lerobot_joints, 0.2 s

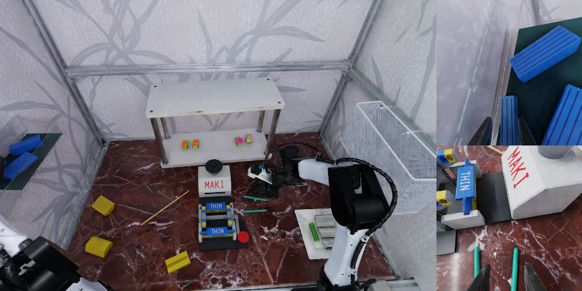R joints 5 109 66 -30 -47 -67, 364 -144 76, 11 75 -65, 98 -17 -4, 32. L joints 53 88 109 -62 18 45, 280 579 386, 69 36 -63, 13 -91 -39, 27. Camera -116 22 828, 70 -4 -72, -6 -100 0
{"right_j1.pos": 5.4, "right_j2.pos": 109.2, "right_j3.pos": 66.3, "right_j4.pos": -30.2, "right_j5.pos": -47.2, "right_j6.pos": -66.5, "right_grip.pos": 36, "left_j1.pos": 53.4, "left_j2.pos": 88.0, "left_j3.pos": 109.4, "left_j4.pos": -62.4, "left_j5.pos": 18.4, "left_j6.pos": 44.9, "left_grip.pos": 30}

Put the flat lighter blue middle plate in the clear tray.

{"right_j1.pos": 19.9, "right_j2.pos": 110.8, "right_j3.pos": 79.3, "right_j4.pos": -41.8, "right_j5.pos": -33.8, "right_j6.pos": -55.9, "right_grip.pos": 43, "left_j1.pos": 54.0, "left_j2.pos": 88.4, "left_j3.pos": 114.6, "left_j4.pos": -66.8, "left_j5.pos": 19.6, "left_j6.pos": 44.6, "left_grip.pos": 29}
